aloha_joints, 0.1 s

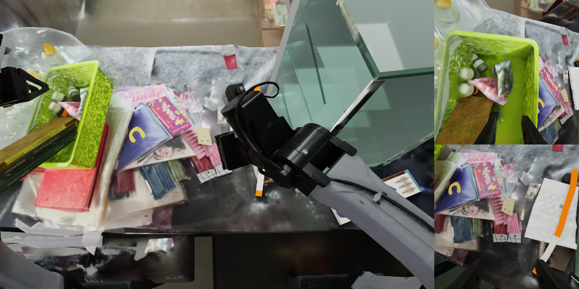R joints 43 90 87 -52 8 23, 312 -49 232, 49 28 -83, 33 -94 -13, 58. L joints 20 111 113 -66 31 10, 454 390 241, 52 -35 -78, -5 -93 38, 29. Camera 74 -8 773, 40 -1 -92, -3 -100 0
[0.353, 1.938, 1.974, -1.160, 0.541, 0.178, 0.32, 0.742, 1.573, 1.511, -0.907, 0.131, 0.399, 0.63]

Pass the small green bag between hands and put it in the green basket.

done
